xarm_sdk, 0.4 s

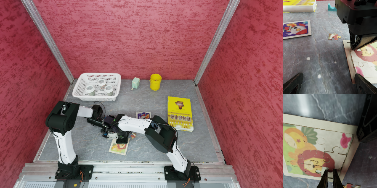R 178 40 17, -4 -2 -100, 100 -2 -4, 8. L 259 104 15, -19 -90 -40, -98 21 0, 93. Camera -118 -66 866, 63 0 -78, 1 -100 1
right.set_servo_cartesian([178.4, 39.6, 17.4, -178.0, 1.4, 88.8])
right.set_gripper_position(70)
left.set_servo_cartesian([258.7, 104.3, 15.0, 179.7, -66.4, -101.7])
left.set_gripper_position(842)

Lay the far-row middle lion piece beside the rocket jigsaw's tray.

right.set_servo_cartesian([180.1, 40.4, 33.1, -178.6, 1.0, 88.8])
right.set_gripper_position(10)
left.set_servo_cartesian([258.6, 107.9, 3.5, 181.9, -63.6, -104.2])
left.set_gripper_position(847)
